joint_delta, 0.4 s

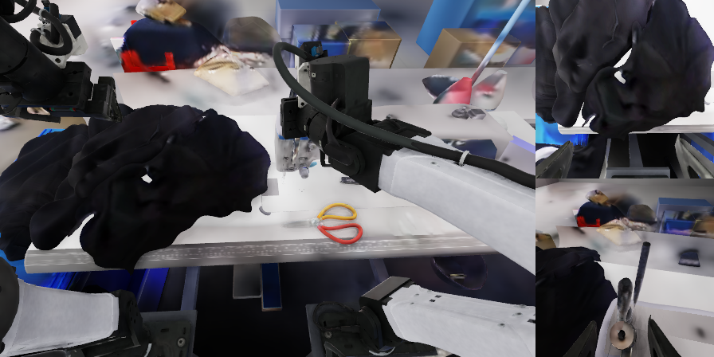R joints 26 63 47 -5 14 6, 355 -90 269, 92 18 -35, 19 -98 0, 43. L joints 11 78 98 -84 5 12, 278 262 310, 45 1 -89, -1 -100 -1, 92. Camera -80 -9 565, 64 -5 -76, -5 -100 2

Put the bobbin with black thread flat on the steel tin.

R496517498503493495501
